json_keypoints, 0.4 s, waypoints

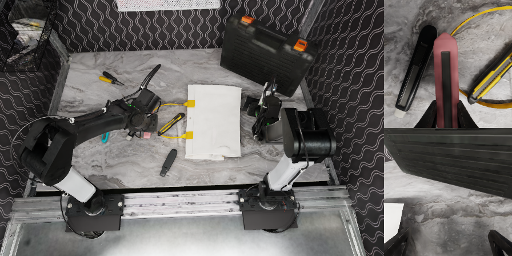R 393 -329 65, 90 -10 -43, -18 -97 -16, 95. L 293 128 62, 37 -3 -93, -7 -100 0, 25. Camera -163 -41 885, 47 -1 -88, -3 -100 -1
{"right": {"points": [285.8, -317.2, 117.3, 404.0, -273.5, 74.5, 382.8, -385.0, 56.4]}, "left": {"points": [248.6, 131.1, 173.0, 291.7, 105.2, 61.8, 295.1, 150.4, 61.8]}}

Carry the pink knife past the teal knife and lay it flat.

{"right": {"points": [285.9, -317.2, 117.4, 404.1, -273.5, 74.6, 382.9, -385.1, 56.6]}, "left": {"points": [255.6, 263.0, 184.8, 300.4, 246.2, 73.6, 300.8, 279.3, 73.6]}}
